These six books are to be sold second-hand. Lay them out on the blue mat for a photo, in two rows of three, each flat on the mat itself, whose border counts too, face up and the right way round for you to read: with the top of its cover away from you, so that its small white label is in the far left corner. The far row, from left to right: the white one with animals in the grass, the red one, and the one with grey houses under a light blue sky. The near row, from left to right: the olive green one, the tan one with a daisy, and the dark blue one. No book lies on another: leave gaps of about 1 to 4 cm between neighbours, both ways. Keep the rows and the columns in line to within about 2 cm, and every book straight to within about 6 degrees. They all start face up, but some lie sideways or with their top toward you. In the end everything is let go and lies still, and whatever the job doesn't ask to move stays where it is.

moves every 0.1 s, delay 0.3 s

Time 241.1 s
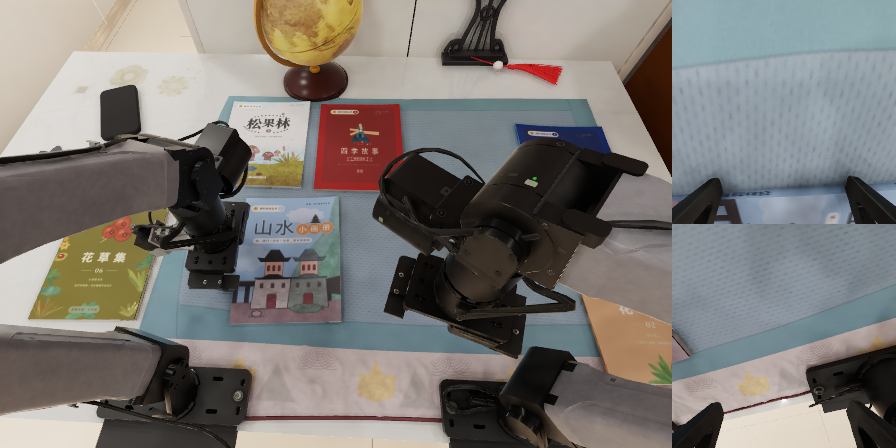C559 R529612284500600500593500463092 L454634316496600505503495600092

L514500494497496495500
L512499494497497495500
L511499495497497495500
L510499495497498495500
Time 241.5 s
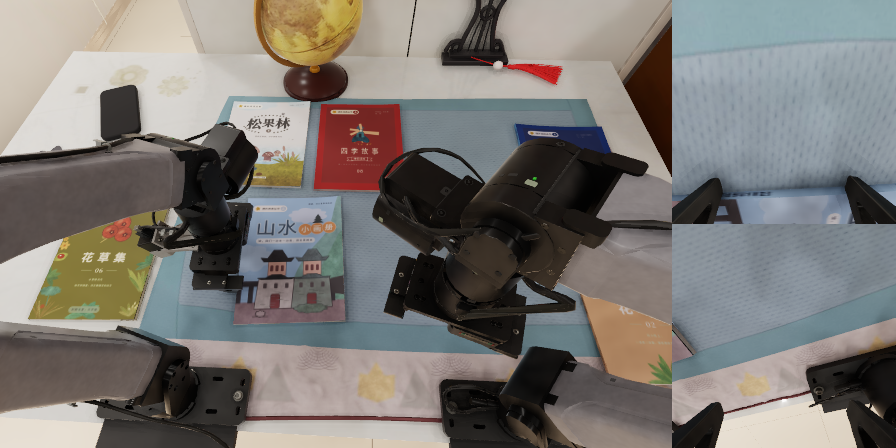C559 R529612284500600500593500463092 L455634316495600504502496600092

L510499495497498495500
L510499495497498495500
L510499495497498495500
L510499495497498495500
L510499495497498495500
L510499495497498495500
L510499495497498495500
L510499495497498495500
L510499495497498495500
R501500501500501500500 L508495495497498495500
R503499503500503500500 L506491495497498495500
R512497510500512500500 L505484495497500495500
R521494517500521500500 L504476495497502495500
R537489526500535500500 L504472497498513496500
R549486530500543500500 L502471500499523496500
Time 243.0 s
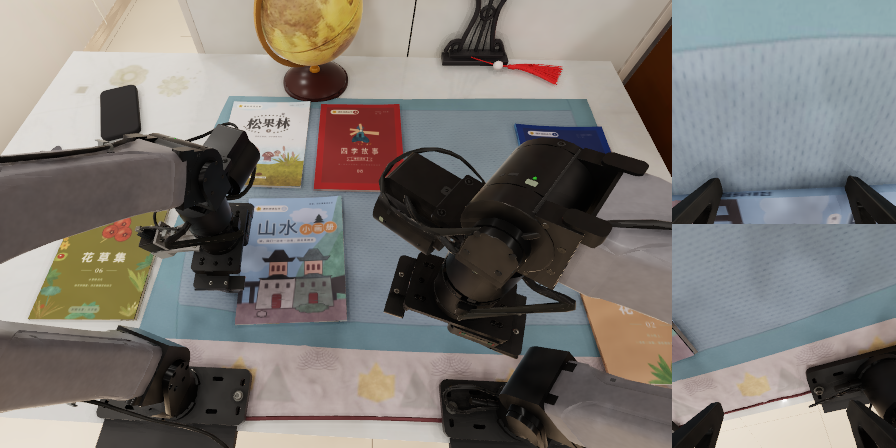C559 R530611285500600499591500459092 L455634315496600503501497600092

R560484528500548500500 L500478501499538497500
R565485524499549499500 L499483501499549498500
R558488515498542499500 L500487503500559498500
R550490510498535500500 L501487505500564498500
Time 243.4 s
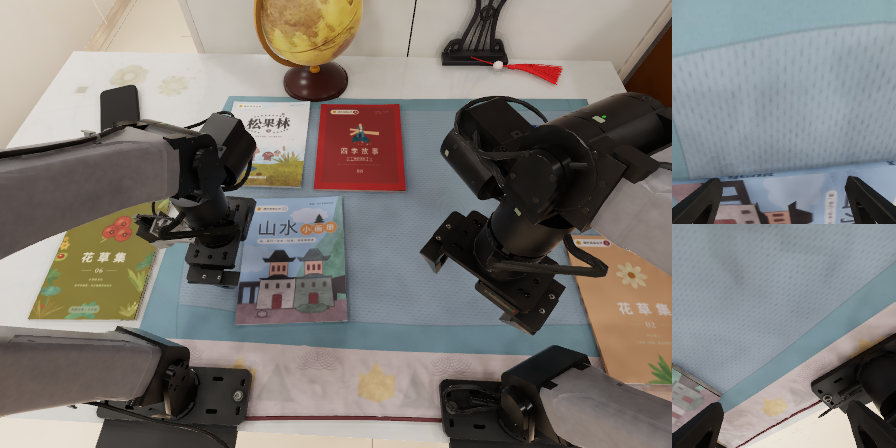C559 R545607295499600501561502420092 L456629316498600502518498598092

R533493504498522500500 L501488507501567498500
R521495501499514500500 L501489508501569499500
R508498499499506500500 L501490507501570499500
R503500498 L501490509502570499500
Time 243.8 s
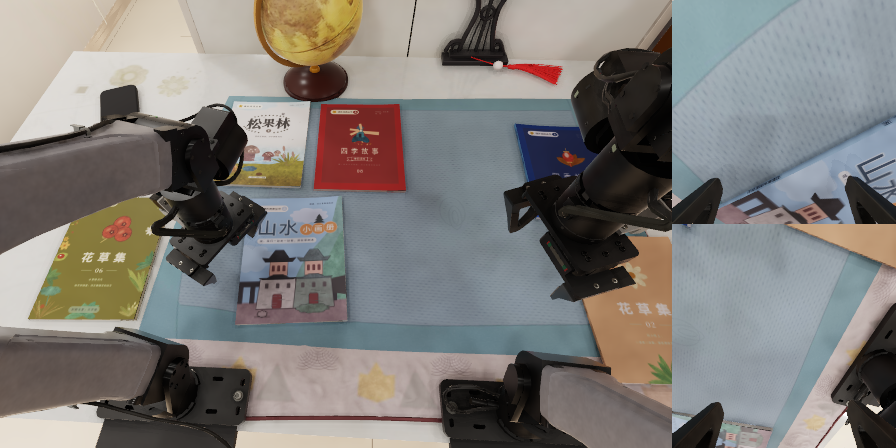C559 R563603300499600501518501402092 L454628317499600503568499573092

R502500498 L501489510502570499500
R502500498 L502490512502570499500
R502500498 L503490513502570499500
R502500499 L502490513502570499500
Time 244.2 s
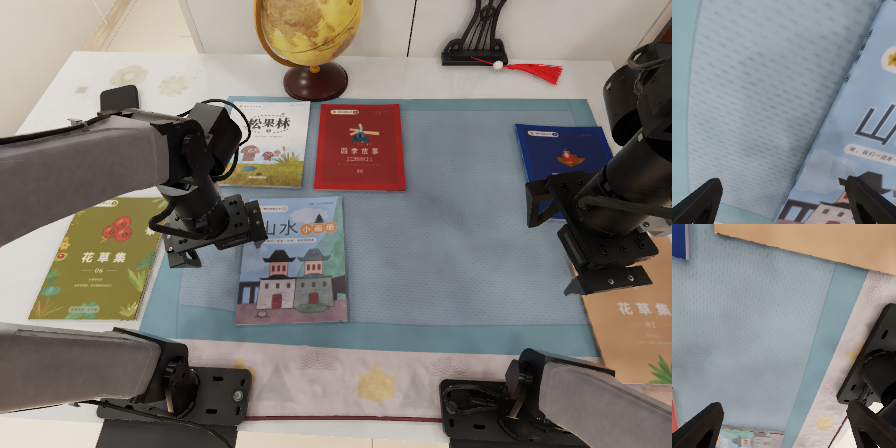C559 R565603300499600501515501401092 L453628318499600502599501516092

R501500499 L502489513502570499500
L502489514503570499500
L502490514502570499500
L502490514502569499500
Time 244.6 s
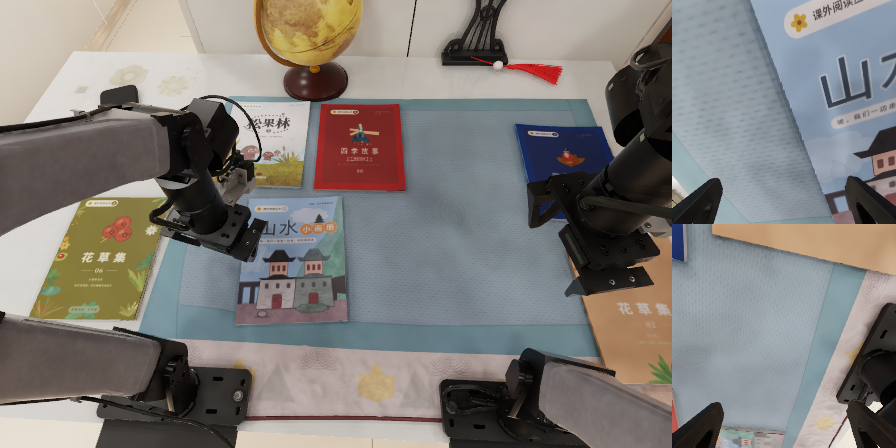C559 R565603300499600500514501401092 L452628320499600501588502452092

L502490514502563499500
L502490513503557499500
L502491511502544498500
L502492510502533498500
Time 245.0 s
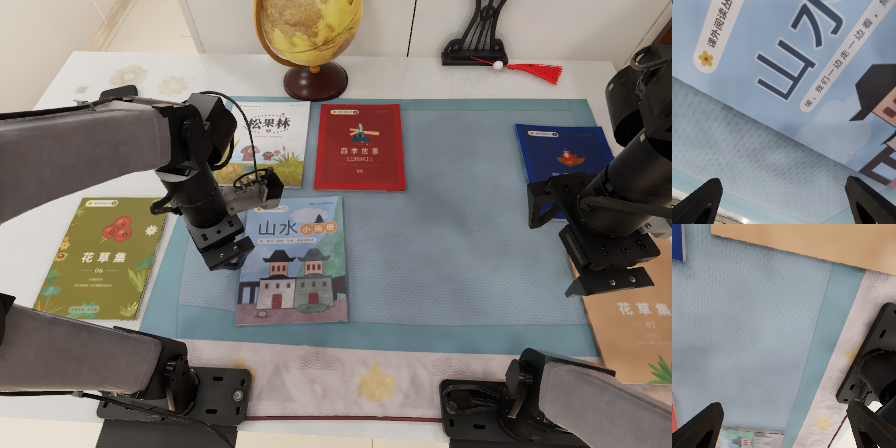C559 R565603300499600500514500401092 L451628323498600500541501409092

L503495510501520498500
L504497509501512498500
L504500509501506498500
L504501510501504498500
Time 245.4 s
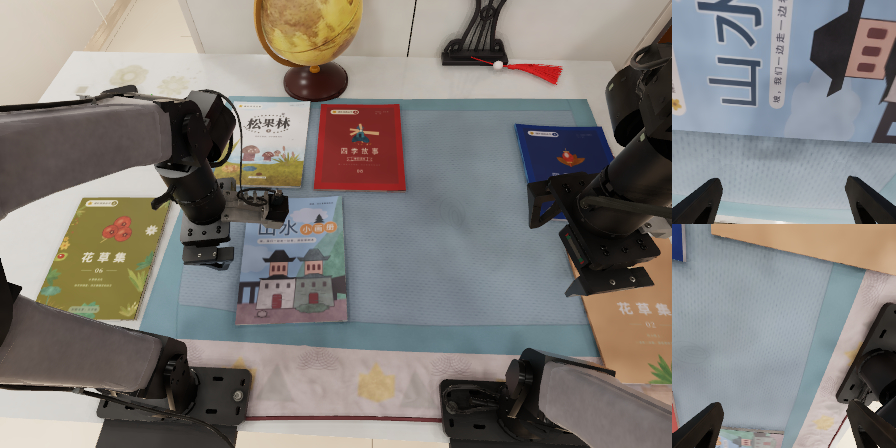C559 R565603300499600500514500401092 L451629323498600499505499400092

L504502509502502498500
L503503508502501497500
L503501507503501497500
L503501504502501498500
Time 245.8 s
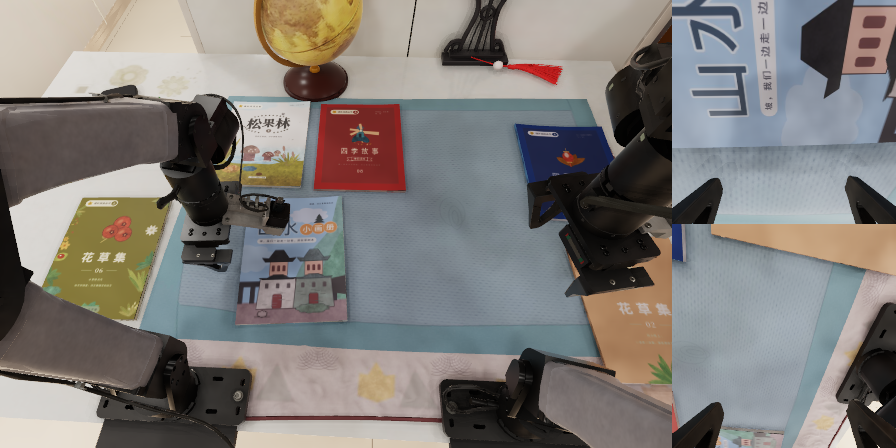C559 R565603300499600500514500401092 L451631324498600497501497400092

L503500501
L502499500
L502499499
L502499499
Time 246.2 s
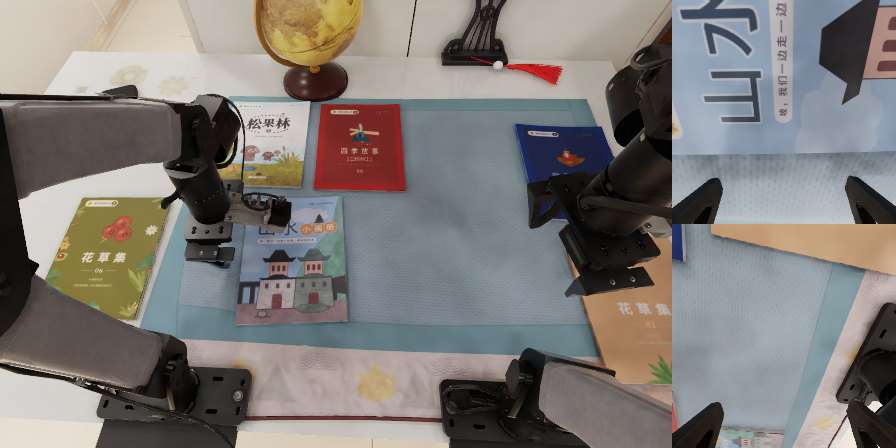C559 R565603300499600500514500401092 L451632326498600500500500400092

L502498498
L502498498
L502499498
L502499498
L502498499
L502498499
L502498499
L501498499
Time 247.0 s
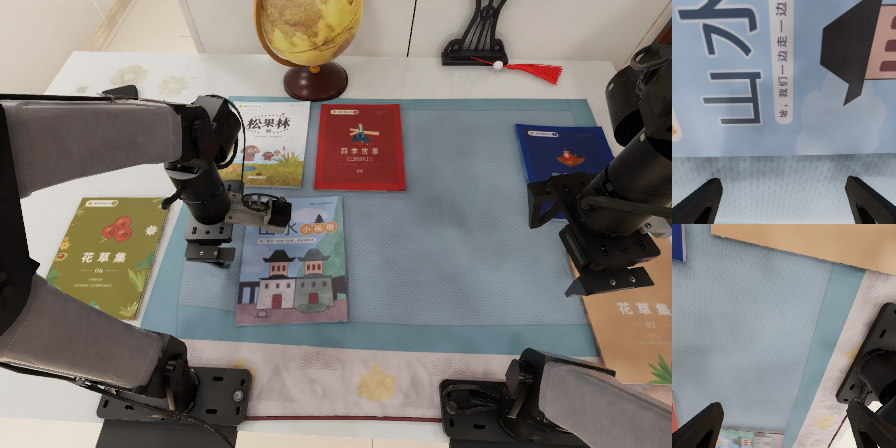C559 R565603300499600500514500401092 L451633326498600500500500400092

hold
hold
hold
hold
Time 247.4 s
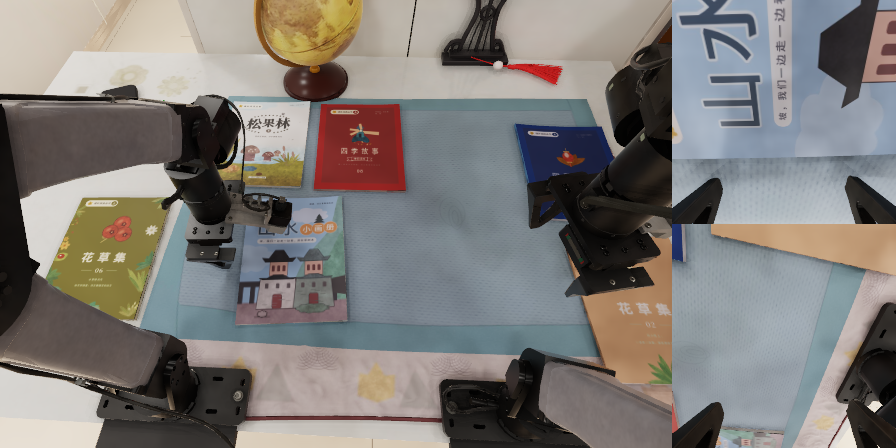C559 R565603300499600500514500401092 L452633326499600499500499400092

L500501500
L500504499
L500505499
L499504500
L500503502
L500503502
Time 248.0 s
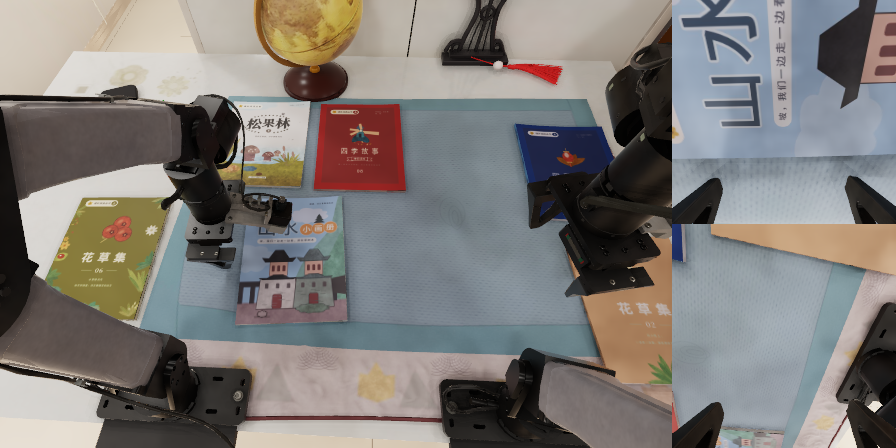C559 R565603300499600500514500401092 L452633325500600499500499400092

L500503502
L500503502
L500502503
L500502503
L500502503
L500502502
hold
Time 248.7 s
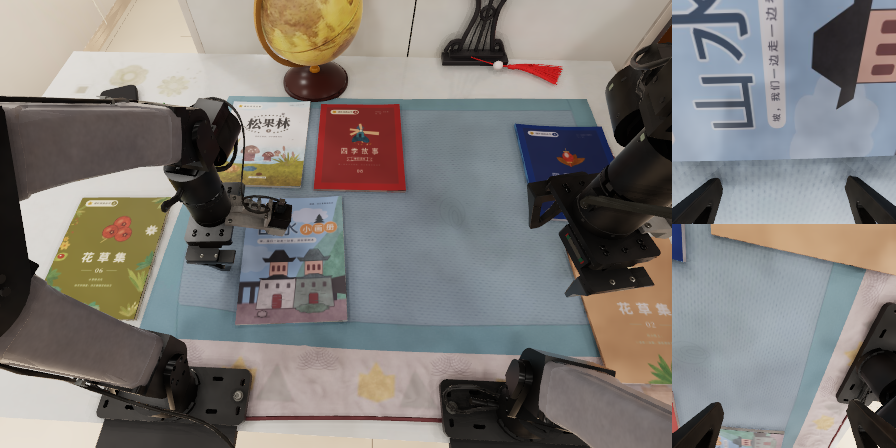C559 R565603300499600500514500401092 L452633325500600499500499400092

hold
hold
hold
hold
